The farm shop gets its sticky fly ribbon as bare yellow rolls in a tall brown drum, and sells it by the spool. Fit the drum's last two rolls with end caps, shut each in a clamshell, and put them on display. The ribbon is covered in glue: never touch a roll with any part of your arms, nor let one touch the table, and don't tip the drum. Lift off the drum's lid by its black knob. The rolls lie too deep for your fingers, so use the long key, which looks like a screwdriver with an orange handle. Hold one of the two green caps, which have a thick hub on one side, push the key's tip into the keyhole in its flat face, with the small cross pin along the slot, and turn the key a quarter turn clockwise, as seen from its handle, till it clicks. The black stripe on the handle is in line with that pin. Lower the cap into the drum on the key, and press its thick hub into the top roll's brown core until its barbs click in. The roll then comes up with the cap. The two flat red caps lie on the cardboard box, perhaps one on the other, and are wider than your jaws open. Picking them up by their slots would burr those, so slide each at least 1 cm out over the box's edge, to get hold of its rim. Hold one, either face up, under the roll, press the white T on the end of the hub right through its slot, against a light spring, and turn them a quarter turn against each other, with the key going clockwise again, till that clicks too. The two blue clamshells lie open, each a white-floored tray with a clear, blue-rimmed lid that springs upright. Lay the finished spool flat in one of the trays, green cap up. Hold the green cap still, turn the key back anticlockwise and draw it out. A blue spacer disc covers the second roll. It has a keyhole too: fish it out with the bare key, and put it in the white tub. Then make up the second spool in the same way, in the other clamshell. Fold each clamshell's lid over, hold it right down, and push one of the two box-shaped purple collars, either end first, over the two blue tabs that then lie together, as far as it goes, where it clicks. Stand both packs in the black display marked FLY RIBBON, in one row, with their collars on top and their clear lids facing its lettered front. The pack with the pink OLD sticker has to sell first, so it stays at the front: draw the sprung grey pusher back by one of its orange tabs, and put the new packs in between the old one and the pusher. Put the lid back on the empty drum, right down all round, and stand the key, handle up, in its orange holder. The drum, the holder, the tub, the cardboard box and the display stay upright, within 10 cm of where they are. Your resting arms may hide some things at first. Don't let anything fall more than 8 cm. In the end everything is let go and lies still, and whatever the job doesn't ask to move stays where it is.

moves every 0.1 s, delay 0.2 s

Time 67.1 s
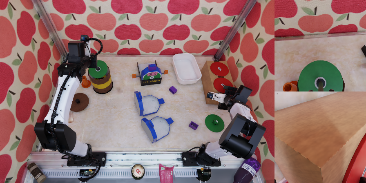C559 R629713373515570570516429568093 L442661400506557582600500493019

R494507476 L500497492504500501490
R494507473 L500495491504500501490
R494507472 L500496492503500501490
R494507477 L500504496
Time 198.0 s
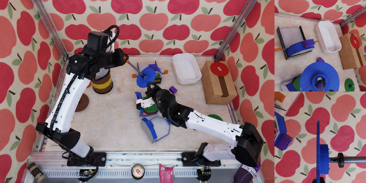C559 R515670367466524591443418500003 L487637379555556562580444479020

R503503495499501499498 L486483495497502500490
R505503491 L491488495497502500490
R513504486497501499498 L497499495496502500490
R519505481496501499498 L501505497495502500490
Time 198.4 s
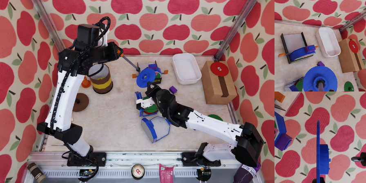C559 R514670366466524591443418500003 L482628379554553565580444479020

R530511491492503499498 L503508497495502500490
R536517504490505499498 L503507498496502500490
R544525523486508499498 L503506498497502500490
R552532536484510499498 L503504497497502499490
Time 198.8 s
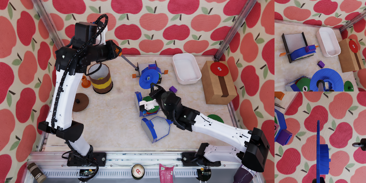C559 R519667363465523591446416501003 L481627379554554565581444479020

R554532541482510501498 L502504498498502499490
R551528542482510503498 L502504498498502499490
R544528545482509505498 L502503499
R540527547483509507498 L501503499
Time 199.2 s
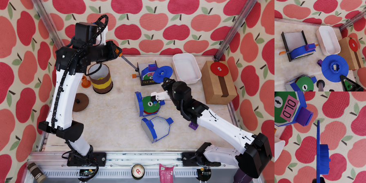C559 R539672376479533592449416518003 L481627379555555563580444479020

R539529548483510508498 L501503500
R539530548483511509498 L500504500
R539530548483513511498 L500503501
R540530548484514512498 L500503501
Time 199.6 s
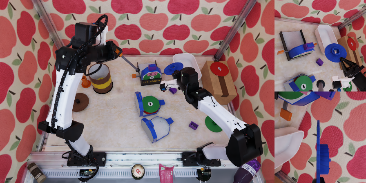C559 R555679393490545589458417537003 L481627378556555562580443479020

R540533548483515513498
R539535547483515514498
R539536547483516515498
R539537546483516516498
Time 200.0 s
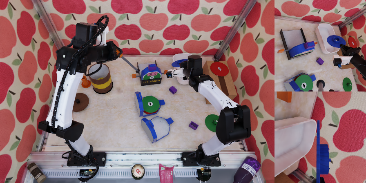C559 R569687411499555583474419553003 L481629378556556562580443479020

R535536541484516515498 L500498500
R530535537486515514498 L499498500
R520530525488511510498 L499498500
R512525517491507508498
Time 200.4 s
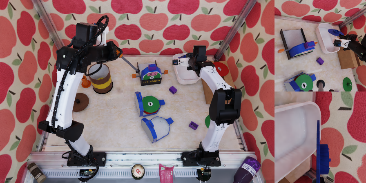C559 R583694429505563577494423563003 L481629378556556562580443480020

R506520505492504505498
R503515499493502504498
R502513496494501503498
R502513495494501502498
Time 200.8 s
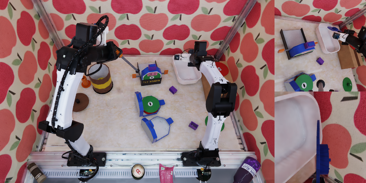C559 R586698436506566575503425566003 L481629379555556562580443480020

R503514495494501502498
R503514495494501502498
R502512496495501502498
R501509497496501501498
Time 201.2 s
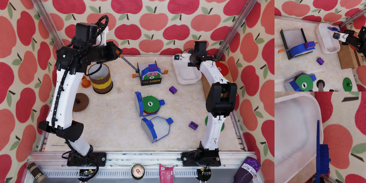C559 R586698436506567574504426567003 L481629379555556562580443480020

R500505498
hold
hold
hold
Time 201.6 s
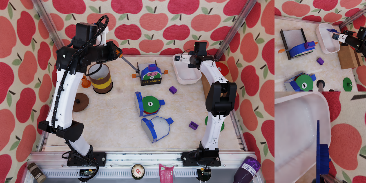C559 R587701435506571570506429570003 L481629379555556562580443480020

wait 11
R501501503502500500498
R501502504
R501510505503500500498
R501519505
R501534504
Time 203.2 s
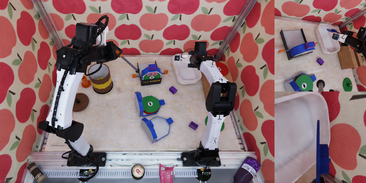C559 R587701435506570571506429570003 L481629379555556562580443479020

R502547501
R501548499
R501542498
R501529499500500500498
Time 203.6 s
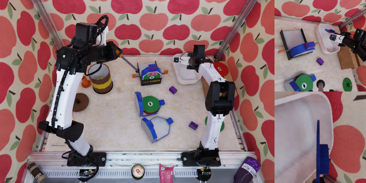C559 R587708436506569572506428569003 L481628379556556562580443479020

R501521500
R501517500
R501518497499500500498
R501519495497500500522
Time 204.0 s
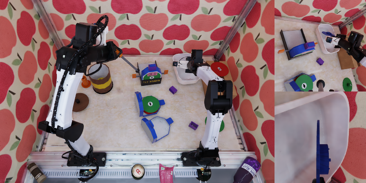C559 R587715436506569572506428569003 L481628379556555562580443479020

R501519493496500500522
R501520490493500500516
R501523487491500500500
R500527481485500501500
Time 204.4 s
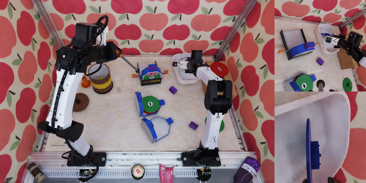C559 R587716437506569572506427569022 L481628379556555562580443479020

R500529477480500501500
R499528474476500502500
R499526472473500502500
R499526470472500503500
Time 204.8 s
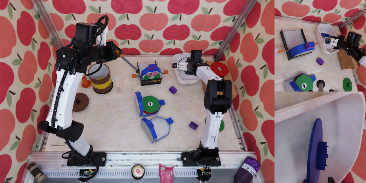C559 R587719434505575566506434575023 L481628379556555562580443479020

R499527468471500503500
R499524466474500502500
R500519466477500502500
R500505466484501501500
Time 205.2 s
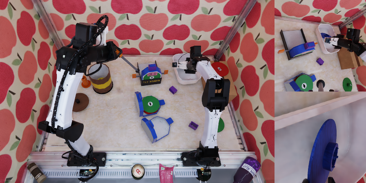C559 R586721432504586551506449586023 L481628379556555562580443479020

R500492469490501501500
R500493474493501501500
R500492479495500501500
R500492483496500501500
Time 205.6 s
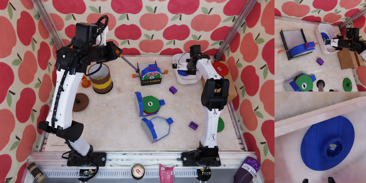C559 R586722427504591541507459591023 L481628379556555562580443479020

R500494484496500501500
R500495484496500501500
R501495484496500501500
R501495487497500501500
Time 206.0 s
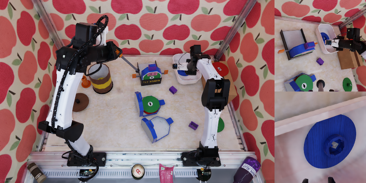C559 R586721425503591540507459591023 L481628379556555562580443479020

R501496492
R501500496
R501503497
R501504498
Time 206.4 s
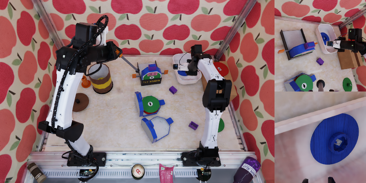C559 R586719422503592539507461592023 L481628379556555562580443479020

R501502500
hold
hold
hold
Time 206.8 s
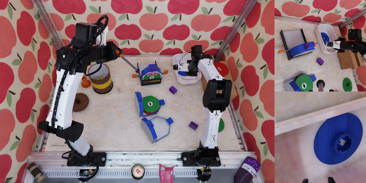C559 R586720421503593537508462592023 L481628379556555562580443479020

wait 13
R500498496498500500500
R499494493
R499482489497501500500
R499472486497501500500
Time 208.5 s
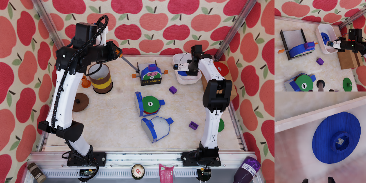C559 R586719422503593538508462592023 L481628379556555562580443479020

R500458481498505501500
R500451474499509503500
R502455459499517505500
R503461448498523508500
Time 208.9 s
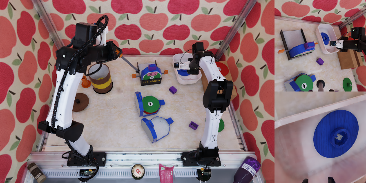C559 R586713419503593536510464593023 L481628379556555562580443479020

R505478431495530510540
R507492422492535511540
R509501417490538511525
R509501417491539510505
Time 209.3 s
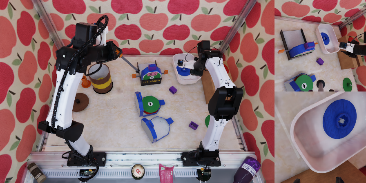C559 R587700404503593535531466589051 L481628379556555562580443479020

R510501420492539509500
R512502420492539509500
R519508426492539508500
R525515430491538508500
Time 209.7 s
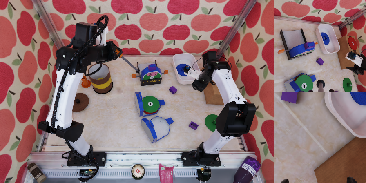C559 R589697379504596528564477573065 L481628379556555562580443479020

R533524437491536508500
R538529442492535509500
R542532444493534509500
R543533446494533510500
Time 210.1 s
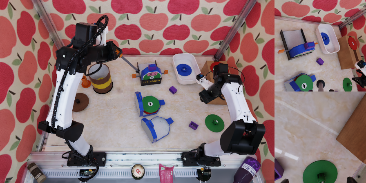C559 R598699359506598521588485545065 L481628379556555562580443479020

R538530453495529509500
R534528459497526508500
R522522470497518506500
R514518477498513505500
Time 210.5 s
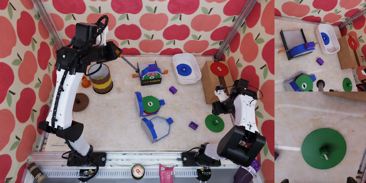C559 R614707341504599513599495509065 L481628379556555562580443479020

R503512488499506504500
R497510493499502503500
R495509495498500503500
R495508496
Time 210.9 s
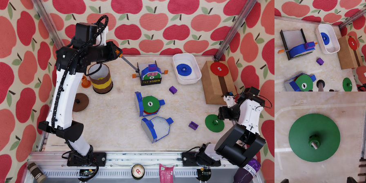C559 R620710335503599512600498493065 L481628379556555562580443479020

R495508495498499502500
R495508495498499502500
R495508496
R497505498
R498502499
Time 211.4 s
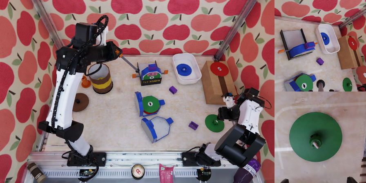C559 R620712335501599511600499493065 L481628379556555562580443479020

hold
hold
hold
hold
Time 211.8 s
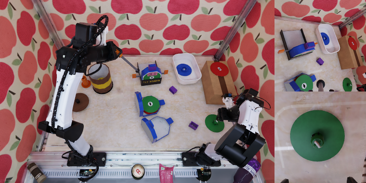C559 R619713334501599511600500493065 L481628379556555562580443479020

R502502502500494499500
R503505503499489497500
R504512506497478496500
R504519507495469496500
R504528510492460495500
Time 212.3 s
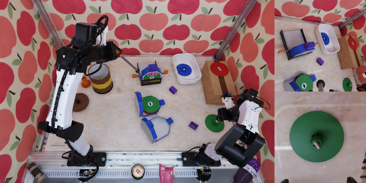C559 R619713335501599511600499499065 L481628379556555562580443479020

R504534510491455495500
R505535510492461495500
R505534508494469496500
R505531505497481497500
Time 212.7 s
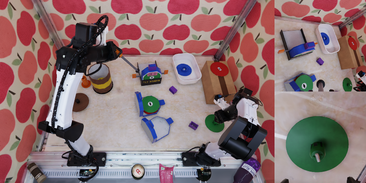C559 R619721337500600506594498534065 L481628379556555562580443479020

R505530503498490497500
R504527501498496498500
R503525500498498498500
R501520499497498499500
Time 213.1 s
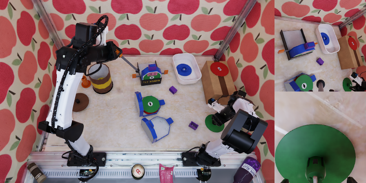C559 R619730338499600504586499551065 L481628379556555562580443479020

R500515497496498499500
R500510497496499499500
R500507496496499499500
R500505495496499500500
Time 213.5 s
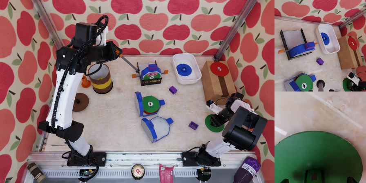C559 R620735339500600504586498552065 L481628379556555562580443479020

R500505495496499500500
R500505495496499500500
R500505495496499500500
R500504495496499500500
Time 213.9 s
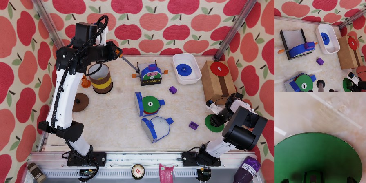C559 R620736339500600504585498552065 L481628379556555562580443479020

R500502497
R499501498
hold
hold
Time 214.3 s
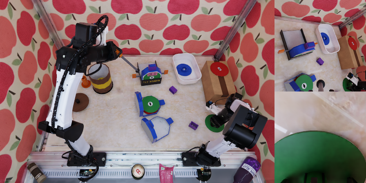C559 R620737338500600501585499553065 L481628379556555562580443479020

hold
hold
R500499500500501500460
R500499501500501500460
R500499501501501500460
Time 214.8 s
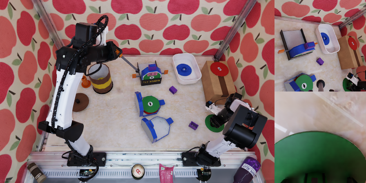C559 R620737338500600500585499553057 L481628379556555562580443479020

R501499501501500500473
R501499501501500500475
R501499501501500500475
R501499501501501500475
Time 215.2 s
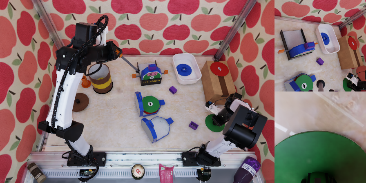C559 R620737338500600500585500553026 L481628379556555562580443479020

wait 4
R498496498499500501490 L503504501495501496490
R496492496 L504508503491503492490
R496482497499500502490 L504520511480503483490
R496472499 L505534520470504477490
R491461510509500501490 L505549532460503469490
R484455517517499500490 L505556537453503463490
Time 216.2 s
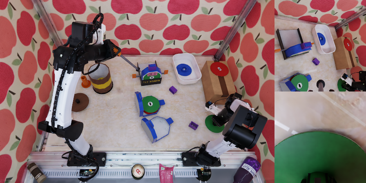C559 R619735337499600498585502553026 L480628380560554559575436483020

R466453524528496501490 L505557537453502461490
R452452531537493502490 L506554536455501461490
R441455532541489505490 L516544523465501469490
R439456534544487507490 L525533511474501476490
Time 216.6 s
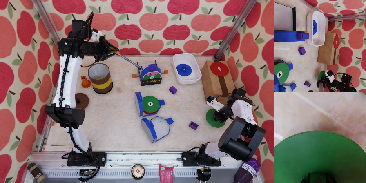C559 R614722341501599517583490555025 L476644394574553541552416516020

R440453538545484509490 L532520497484502485490
R440449541547482510490 L535511489491503490490
R440444542548479511490 L532502483495504493490
R439439542549477511490 L525495481497503495490
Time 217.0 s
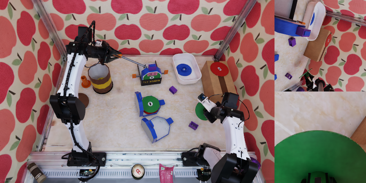C559 R595710348492584553575470559025 L480658401582548532535415539020

R438433540550474511490 L514492485498502496490
R437427538552471512490 L508497488496502497490
R436423534552469512490 L505502490495502498490
R436420530552467512490 L505505490494502498490
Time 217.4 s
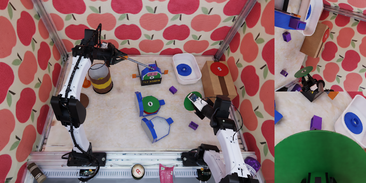C559 R576699356468556576564454561025 L486657398584545530533413538019

R435420526551465511490 L505505490494502498490
R436422521551464510490 L505505490494502498490
R436423516550462510490 L505504491495502498490
R436421512551461509490 L505501491496503498490
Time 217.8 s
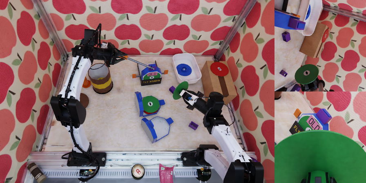C559 R558687366439524576552440561025 L486657398584545530532414539020

R441421512548463509490 L504499492498502499490
R447423510546467508490 L502498494
R463436503537477506490 L501498497
R475451499528485505490
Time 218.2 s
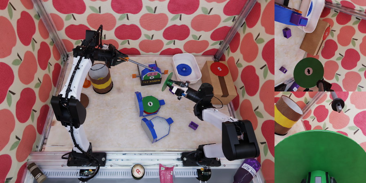C559 R539678375415500553537427558025 L487658396585545528532415541020

R488465495519492504490
R494475496514496503490
R497481496510498503490
R498482497509499503490
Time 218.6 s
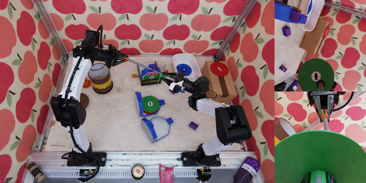C559 R532669377408488537530418548025 L488657396585545527532415541020

R499483498508499503490
R499484498508500503490
R499486498507500502490
R499490498505500502490
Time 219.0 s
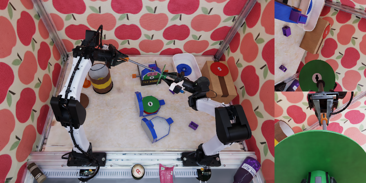C559 R531667376408486536530416546025 L488657396585545527532415541020

R500493500503500501490
R500496501
hold
R501502501
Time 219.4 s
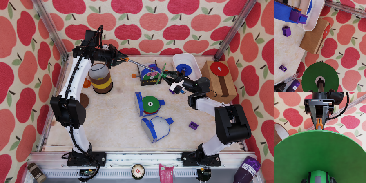C559 R531664376408483534531414541025 L488657396585545527532415541020

R500503501
R501502501
R500502501
R500502501
R501502501
R500502501
R500502501
R501502501
R500502501
R500502501 L500502501
R500502501 L500502501
L500502501
hold
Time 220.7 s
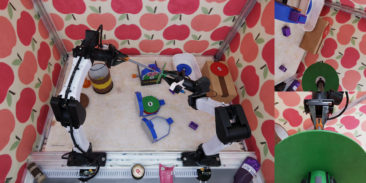C559 R531664376408483534531414541025 L488657396585545527532414541020

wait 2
R499500501
R498500503500502500490
R495499504
R491498505
R493497504
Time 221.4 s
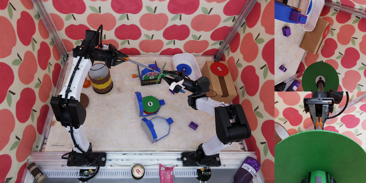C559 R531664377408483535532415542025 L488657396585545527532415541020

R493495505
R493494505
R491493504
R492493503
